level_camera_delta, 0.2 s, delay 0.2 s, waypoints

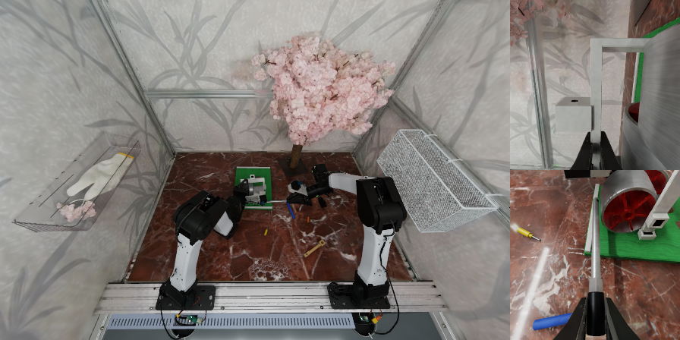R 166 742 430, -81 58 -5, -7 -1 100, 15. L -46 682 495, 23 -1 97, 0 100 1, 8. Camera 797, 0 77 64, 100 0 0

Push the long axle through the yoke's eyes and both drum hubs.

R504502504498500500485 L501500500500500500492
